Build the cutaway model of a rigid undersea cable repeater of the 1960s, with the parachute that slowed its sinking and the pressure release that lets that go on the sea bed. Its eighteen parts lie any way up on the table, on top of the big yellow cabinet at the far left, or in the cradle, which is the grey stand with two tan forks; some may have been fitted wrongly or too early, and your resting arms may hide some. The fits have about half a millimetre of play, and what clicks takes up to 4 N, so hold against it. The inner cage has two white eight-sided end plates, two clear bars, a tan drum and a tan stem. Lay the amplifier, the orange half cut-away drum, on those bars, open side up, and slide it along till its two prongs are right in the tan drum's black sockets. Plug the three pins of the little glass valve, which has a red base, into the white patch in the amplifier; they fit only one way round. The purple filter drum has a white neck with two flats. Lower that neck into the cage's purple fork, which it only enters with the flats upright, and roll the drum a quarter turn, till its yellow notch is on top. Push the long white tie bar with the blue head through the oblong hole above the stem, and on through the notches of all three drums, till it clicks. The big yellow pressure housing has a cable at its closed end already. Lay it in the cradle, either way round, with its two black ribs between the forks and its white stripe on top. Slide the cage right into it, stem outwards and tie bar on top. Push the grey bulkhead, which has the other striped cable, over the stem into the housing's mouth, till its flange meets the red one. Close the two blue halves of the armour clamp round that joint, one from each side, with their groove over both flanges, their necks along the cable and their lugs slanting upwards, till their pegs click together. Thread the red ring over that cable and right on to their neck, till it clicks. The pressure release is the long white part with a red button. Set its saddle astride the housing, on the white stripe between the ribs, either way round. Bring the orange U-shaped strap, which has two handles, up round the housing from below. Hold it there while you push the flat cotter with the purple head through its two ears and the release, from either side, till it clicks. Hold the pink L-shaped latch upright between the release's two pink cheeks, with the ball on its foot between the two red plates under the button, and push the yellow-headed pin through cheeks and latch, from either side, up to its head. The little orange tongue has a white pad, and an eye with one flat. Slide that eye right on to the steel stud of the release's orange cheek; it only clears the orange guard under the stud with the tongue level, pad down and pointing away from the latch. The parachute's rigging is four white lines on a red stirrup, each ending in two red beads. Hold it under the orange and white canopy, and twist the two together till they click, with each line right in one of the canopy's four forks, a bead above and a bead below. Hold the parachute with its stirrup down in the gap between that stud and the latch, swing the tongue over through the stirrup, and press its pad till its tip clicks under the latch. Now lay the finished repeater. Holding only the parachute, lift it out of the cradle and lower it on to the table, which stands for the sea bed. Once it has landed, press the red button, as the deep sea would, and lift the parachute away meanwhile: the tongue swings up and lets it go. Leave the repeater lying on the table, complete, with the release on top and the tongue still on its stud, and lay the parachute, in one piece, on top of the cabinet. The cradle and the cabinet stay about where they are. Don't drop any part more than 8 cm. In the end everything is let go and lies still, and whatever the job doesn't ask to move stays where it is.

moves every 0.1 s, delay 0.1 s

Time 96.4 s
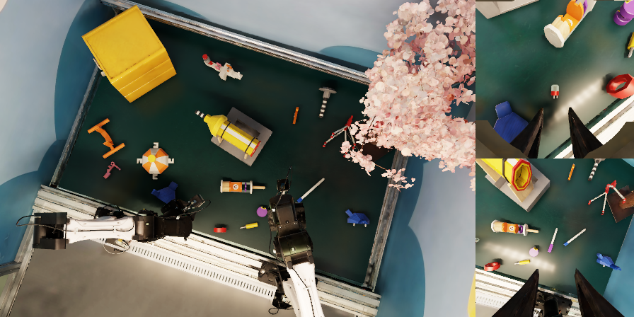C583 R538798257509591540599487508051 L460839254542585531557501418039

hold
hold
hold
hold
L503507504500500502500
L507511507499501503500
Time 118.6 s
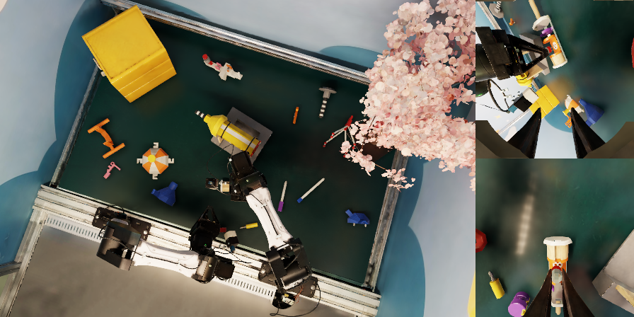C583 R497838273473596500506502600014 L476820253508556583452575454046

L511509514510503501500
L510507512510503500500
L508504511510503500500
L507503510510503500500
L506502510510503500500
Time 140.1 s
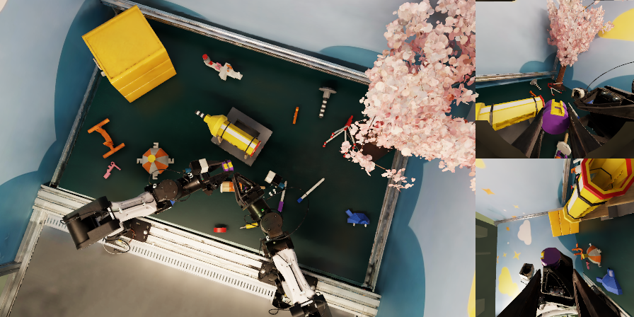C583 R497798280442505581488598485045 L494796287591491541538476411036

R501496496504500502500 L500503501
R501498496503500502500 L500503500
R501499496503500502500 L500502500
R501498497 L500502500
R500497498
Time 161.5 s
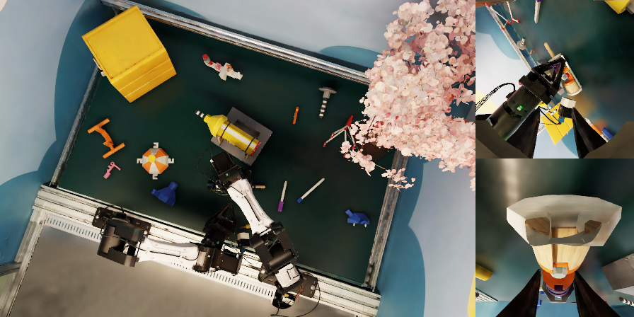C583 R509845273525597498503501600046 L492824256531548582445579474049

R499498501
R499498501
hold
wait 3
R497488500
R494476500500502500500
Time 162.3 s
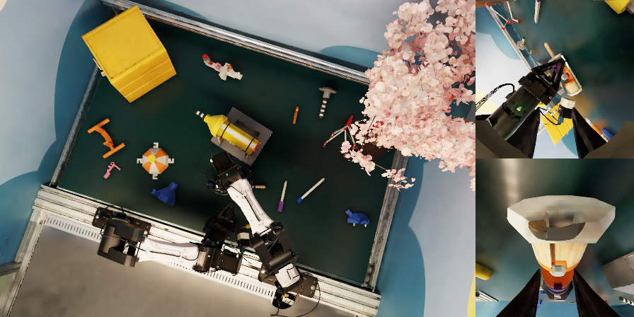C583 R509845274525597498504501600046 L492824256531548582445579474049

R496469500503509501500 L495488498
R499468497505516502500 L491477495
R502474492505519503500 L484464496498500499500
R503474493506521504500 L481453497496499497500
R501477497507518504500 L483454498496499496500
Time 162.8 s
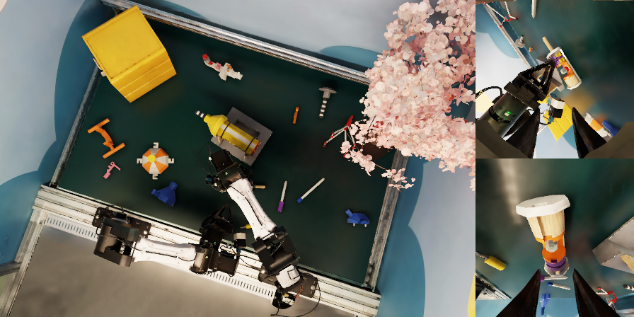C583 R508837274524597498518497598046 L488820256529549582442578474049

R501478498508520505500 L481471506490495495500
R502477499508522505500 L478490512484492496500
R503475499509525506500 L479506514479491496505
R504474499510527506500 L481515515477490495505
R505474499510527506500 L486523511476491494500
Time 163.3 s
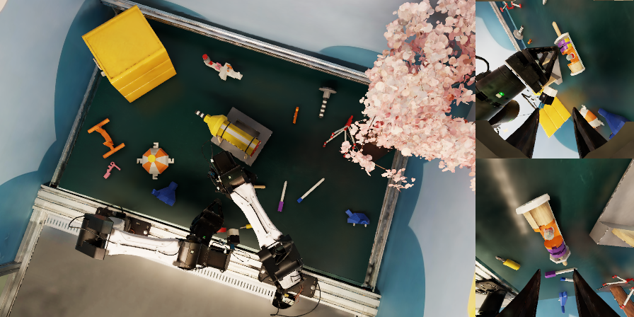C583 R508831273519598500542492591046 L481811259526559577451576458052

R504474499510527507500 L491526507475492492500
R505475498509528507500 L497525504475492489500
R505476498509528507500 L501522502475493486500
R505477498508528507500 L505518501475494484500
R505477498508528507500 L507516500475494483500
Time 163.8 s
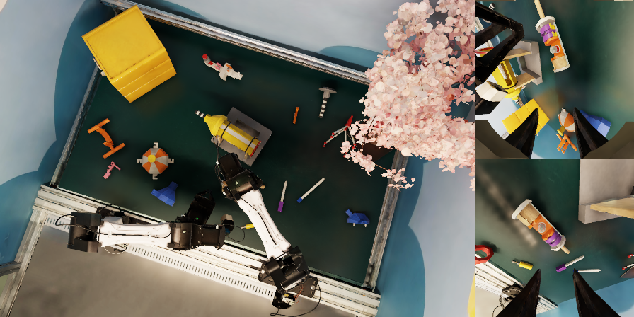C583 R510823272514599504566487574046 L475820264520575563460565435054

R505477498508528507500 L510513499475495481500
R505477498509528508500 L512511498476496480500
R504478498509528508500 L513509498477497479505
R505480498509528508500 L515505498477497478505
R505484498508528508505 L517501498478498477500
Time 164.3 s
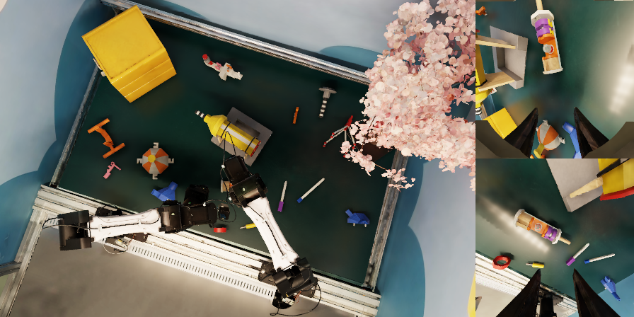C583 R511816269508599508589489544046 L472829267528587540480547414057

R506488497507528508505 L518497498479498476500
R506492497506528508500 L518494498480500474500
R506494497506528508500 L517491498481500473500
R505495498507528509500 L517487498482502472500
R504495498507528509500 L518482498484503471500
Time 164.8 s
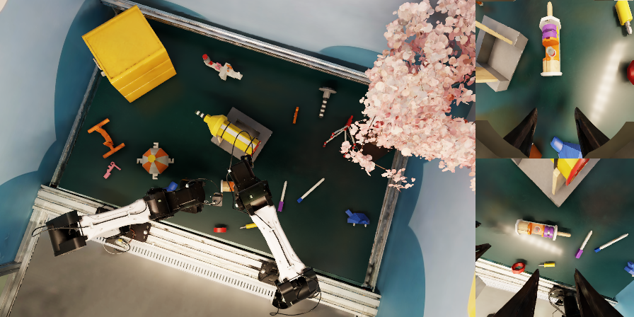C583 R513812267503599510599495513050 L471832269545587522496527404058

R504496500508528510500 L517478499485504470500
R503498502508528510500 L515475499486505469500
R503501503508528510500 L515474500488506468500
R502502504508527510500 L515474500490507467500
R502503505508527510500 L522488503493508469500
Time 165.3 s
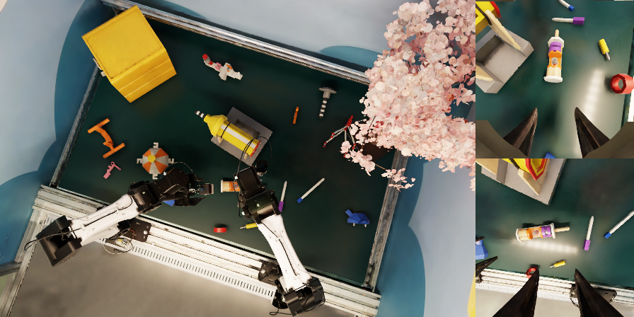C583 R515813264498599514598504480050 L471831271567574508505507400058

R502503505508528510500 L529500507495509470500
R502504506508525510500 L533512506499509476500
R502504506507523509500 L533515505502507481500
R502504507507521509500 L534510505506506482500
R501502508507515507500 L530495507508505483500
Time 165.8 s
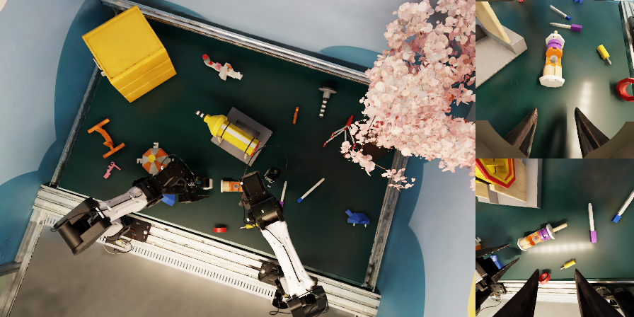C583 R516816262494598518587514453050 L475843272578562499503494400058

R501504507507517507500 L523486505508505485500
R501506506507520508500 L517477504507504487500
R503510504507523510500 L513481501505504490500
R503511504507525511500 L510486499503504492500
R503511506508526512500 L509487498503504493500
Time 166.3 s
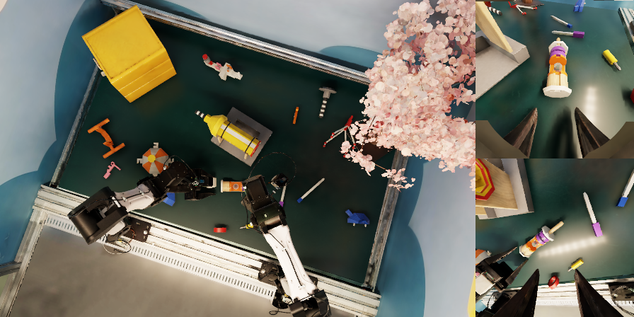C583 R516820260491597520573520435050 L479844274583556500502499400058

R502510507508527512500 L507489498502503494500
R502510507508527513500 L505493498502502497500
R502510507507527513500 L502497499
R502510506507527513500
R502511506507527513500
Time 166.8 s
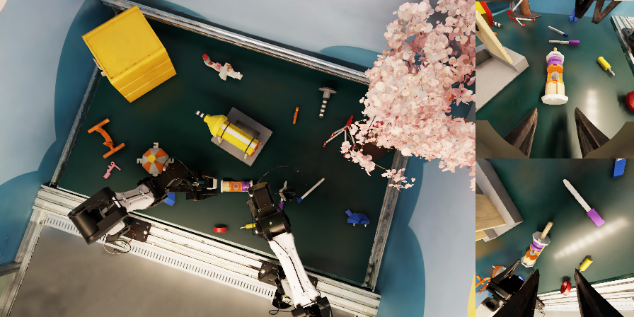C583 R517826258487596525546529416050 L481841274586551499498501400058

R502510506507525513500
R502508507507523512500
R502505508507520510500
R501502509507514507500
R501502508506512506500
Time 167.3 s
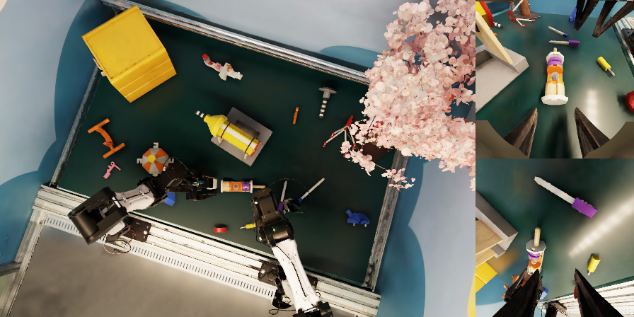C583 R518831256483594530518533407050 L482841274586551499498501400058

R502503507506512506500
R503505505505513507500
R503505504505513507500
R502502506505510506500
R501500507506506504500
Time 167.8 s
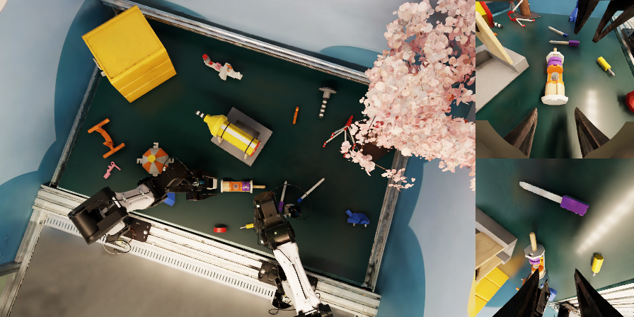C583 R518834255482593533503534406050 L482841274586551499498501400058

R501498508506504502500
R501498508506502501500
R502498507505502500500
R502499506505501500500
R502499505504501500500
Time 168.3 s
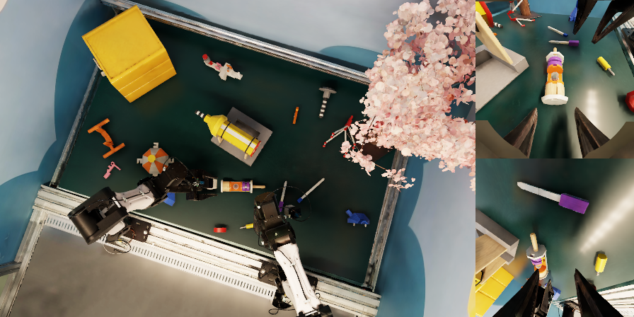C583 R518834256480591535498536407050 L481841274586551499498501400058

R502499504503501499500
R502499504
R502500502
hold
hold
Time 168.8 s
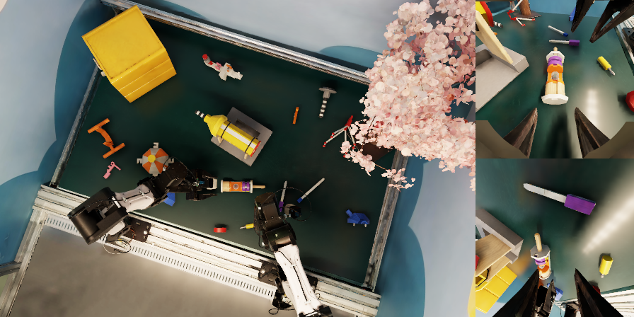C583 R518833257481590539498539408050 L481841274586552499499501400058

hold
hold
L507502500500500499510
L511504500500501499510
L515505500500501499505
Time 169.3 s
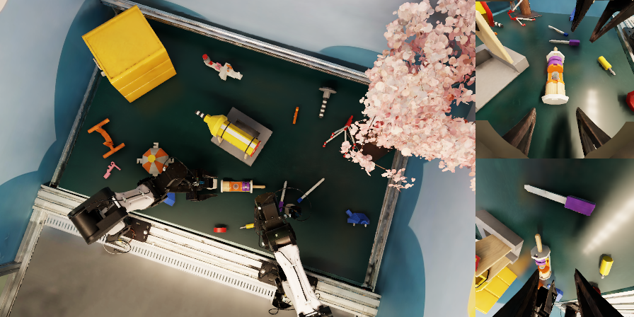C583 R519833258481590539498539408051 L482842273586552499498501400065

L514502502
L515498504501499497500
L515497505501499497500
L515500504500499497500
L515501504
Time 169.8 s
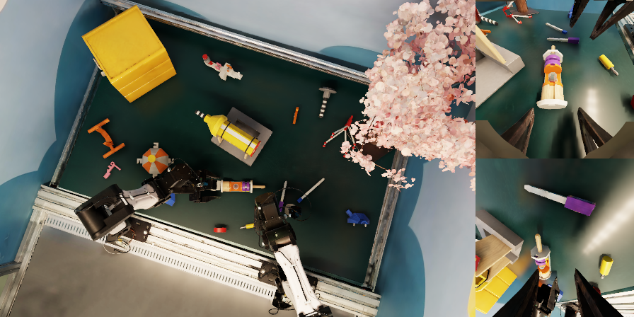C583 R519833258481590539498539408051 L484844273585553498497501400067

L515501504
L515500504
L513498504
L510497504
L508497504
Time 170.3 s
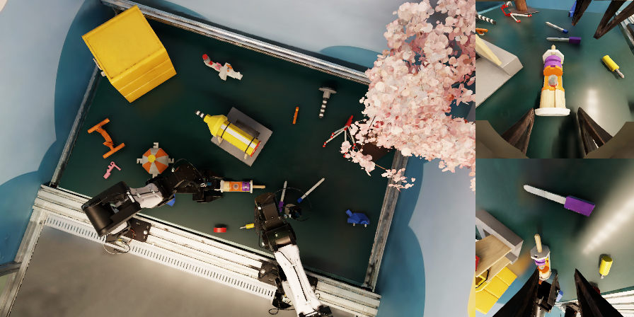C583 R519833257481590539498539408051 L487845273585552498497501400067

L508497503
L507498503
L507498503
L506498502
L504498501
